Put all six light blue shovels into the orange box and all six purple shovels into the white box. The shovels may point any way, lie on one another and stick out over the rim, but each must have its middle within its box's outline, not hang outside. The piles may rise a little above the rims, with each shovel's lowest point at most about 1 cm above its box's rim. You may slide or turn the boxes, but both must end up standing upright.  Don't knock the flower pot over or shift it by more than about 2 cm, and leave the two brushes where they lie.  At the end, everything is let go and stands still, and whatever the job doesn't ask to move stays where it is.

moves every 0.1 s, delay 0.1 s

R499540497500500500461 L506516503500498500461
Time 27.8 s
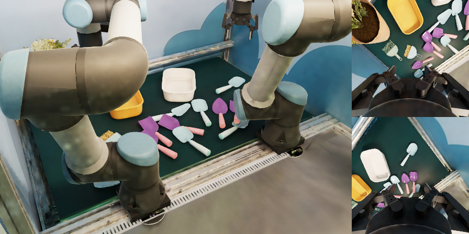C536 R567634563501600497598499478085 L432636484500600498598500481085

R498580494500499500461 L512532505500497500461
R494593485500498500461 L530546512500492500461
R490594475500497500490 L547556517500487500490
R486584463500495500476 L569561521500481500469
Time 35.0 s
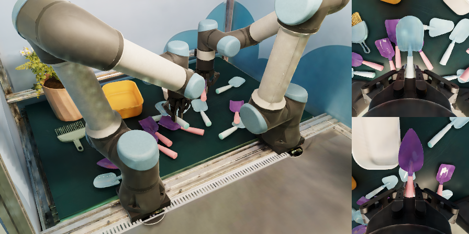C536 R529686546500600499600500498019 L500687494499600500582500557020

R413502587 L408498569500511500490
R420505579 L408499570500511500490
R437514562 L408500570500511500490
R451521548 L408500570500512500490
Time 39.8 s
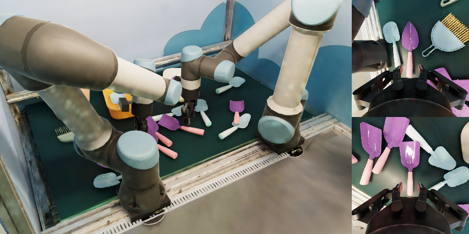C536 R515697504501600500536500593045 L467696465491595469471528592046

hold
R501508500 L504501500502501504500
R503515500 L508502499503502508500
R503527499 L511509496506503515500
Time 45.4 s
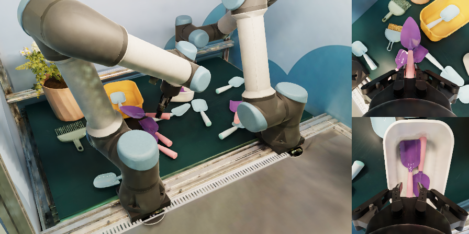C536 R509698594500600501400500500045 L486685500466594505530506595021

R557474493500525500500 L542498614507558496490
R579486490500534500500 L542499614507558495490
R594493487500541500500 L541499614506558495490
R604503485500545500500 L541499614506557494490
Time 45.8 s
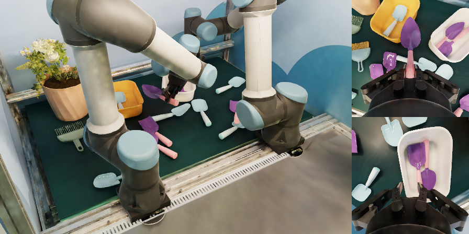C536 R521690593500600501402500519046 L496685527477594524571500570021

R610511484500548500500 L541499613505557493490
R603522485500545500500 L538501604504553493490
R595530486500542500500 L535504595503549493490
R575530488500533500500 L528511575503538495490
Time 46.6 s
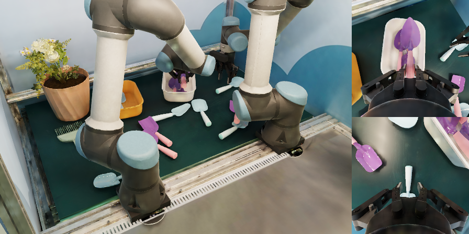C536 R561699588501600500431500572046 L510688567508594535599490504021

R506503499 L504536507500503499490
R503501499 L503530504
L502525502
L502518501
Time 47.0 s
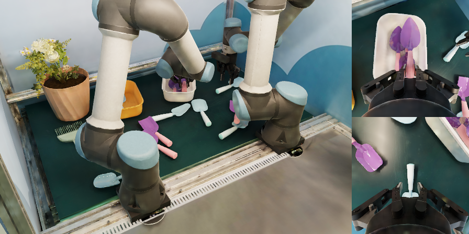C536 R564700587501600500433501574046 L511696570510593535599490500021

L502512501
L502507501500500500516
L502504501500500500516
L501496500500500500516
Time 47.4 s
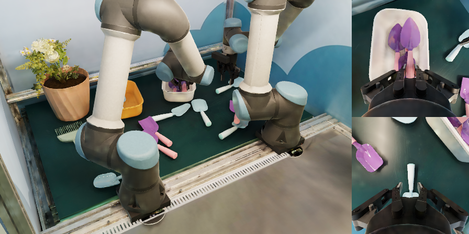C536 R564700587502600500433501574046 L511699570510593534599489500021

L501489500500500500516
L499476495499504500524
L497463490498507500510
L489464475495518502508
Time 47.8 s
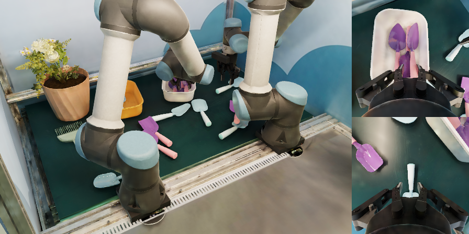C536 R564700587502600500433501574046 L510698569510594534599490500037

L481468462492527503508
L471478443489540506500
L462487428486550509500
L456499417485557512500
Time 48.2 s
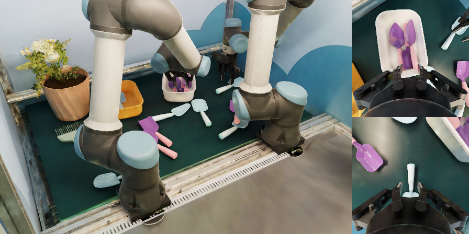C536 R564700587502600500433501574046 L506691561513596526598492480045

L452509410485561515500
L454520414487558515500
L457529420489553515500
L466528437493542512500
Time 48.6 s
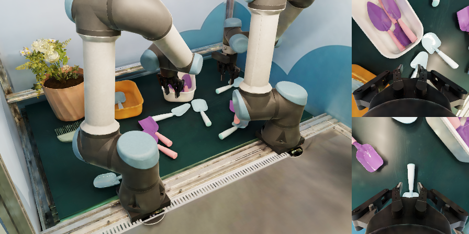C536 R564700587502600500433501574046 L495692541509599508578498438045

L474525452495532510500
L484517469497521506500
L491510482499512504500
L496504491500507502500
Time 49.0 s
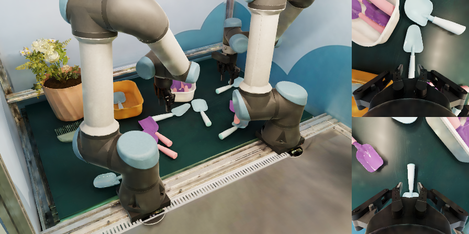C536 R564700587502600500433501574046 L488699528501600501557500418045

L499501496500503501500
hold
L501498500
L502498500
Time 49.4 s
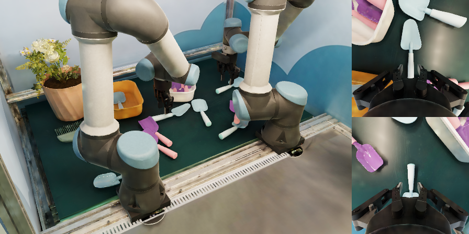C536 R564700587501600500433501574046 L487700526500600500553500415045

L501499500
L501499500
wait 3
R500506502500500501500 L502506500
R499512504 L503512501500499500500
R499521505 L504521501
R500528504500499502500 L503529500
R501529502 L502530500
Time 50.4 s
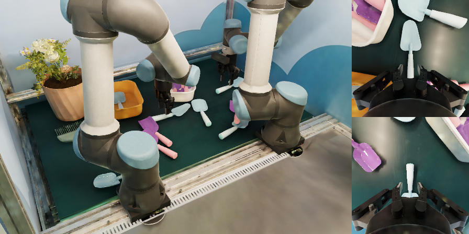C536 R563702588501600501433500574046 L488701526500600501553501415045

R501529500 L501529499
R501520499499500500460 L501520499499499500460
R501512499499500500460 L500512499499499500460
R501506498499500500460 L500506499499499500460
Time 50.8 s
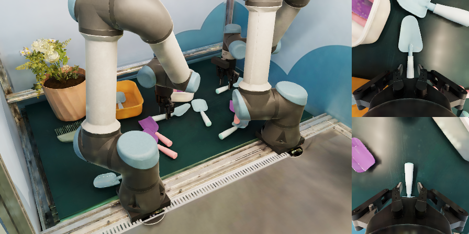C536 R563708589500600501432499573046 L489707526500600501554501416045

R501503498 L500504499
R501502498500500500469 L500503499500500500462
R501502498500501500481 L500502499500500500478
R501502498500501500480 L500502499500500500480
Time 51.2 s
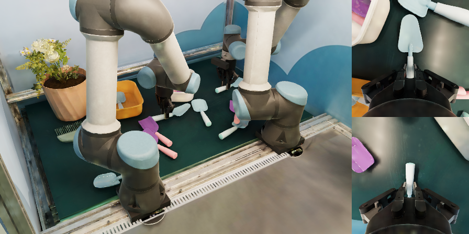C536 R563708589500600501432499573020 L489708526500600501554500416020

R501502498499501500480 L500502499500500500480
R501502498 L500502499499500500480
R501502498 L500502499
R501502498 L500496499
R501502499 L499490499
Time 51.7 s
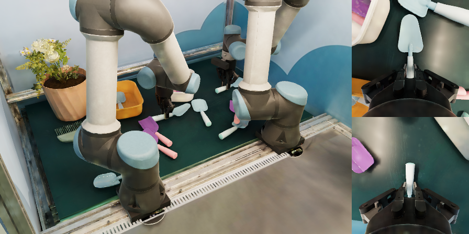C536 R563708589500600501432499574020 L489708526500600501554501416020

R501502499 L495471503500505500490
R501502499 L491453507500510500490
R501502499 L478439517500524500490
R501501499 L466431526500537500490
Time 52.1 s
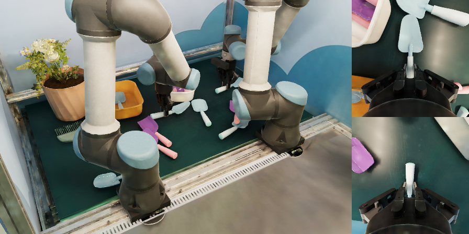C536 R563708589499600501432499574020 L488703526500600500551500414020

R501501499 L449439538500554500490
R501501499 L436450548500568500490
R501501499 L425466555501578500490
L419479560501585500490
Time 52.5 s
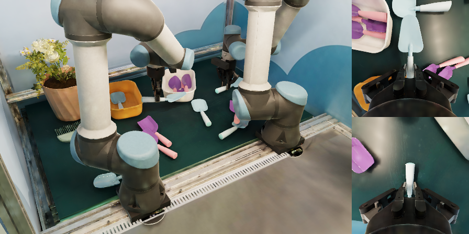C536 R563708589499600500432499574020 L478689534500600500515500401020

L413489564501591500490
L408494567500597500490
L410500566500595501490
L411505565500593501490
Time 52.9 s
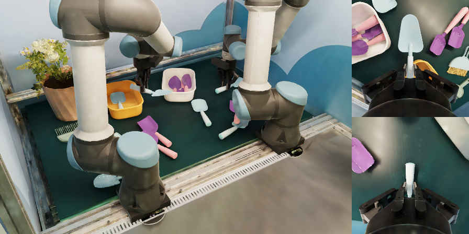C536 R563708589499600500433499574020 L463685545500600500460500408020

L421515556500582501490
L432524548500570501490
L447536536500554500490
L462546525500537500490
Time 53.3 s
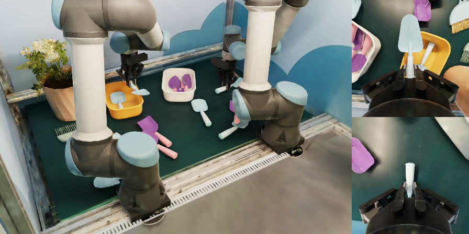C536 R563708588499600500433499574020 L448687557500600500417500445020

L477548515500521500490
L488547508500510500490
L494539504500505500490
L497532501
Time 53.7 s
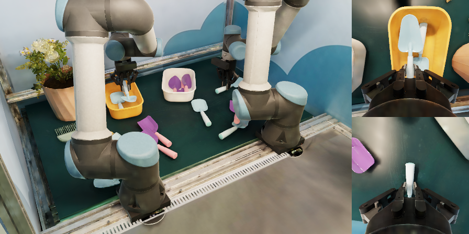C536 R563708588500600500433500574020 L441697561500600500406500466020

R501495500 L498523500
R501489500 L498517499
R495470498500502499490 L498510499500500500518
R488453498500505499490 L498506499500500500518
